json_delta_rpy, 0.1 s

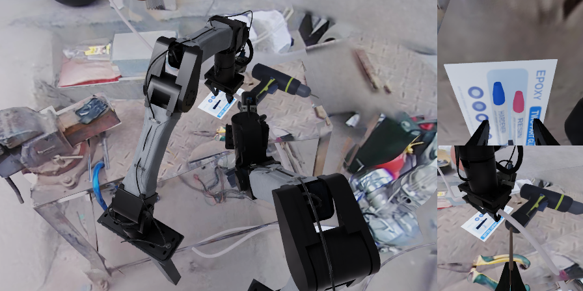R 350 100 107, 79 44 -43, 49 -87 1, 3. L 462 228 16, -2 -1 -100, -6 -100 1, 50. Camera -104 -88 771, 45 27 -85, 51 -86 0

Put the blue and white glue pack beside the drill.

{"right": {"grip": 0.00}, "left": {"position": {"x": -5.0, "y": 2.4, "z": 9.7}, "rotation": {"roll": 0.0, "pitch": -0.5, "yaw": 0.5}, "grip": 0.55}}
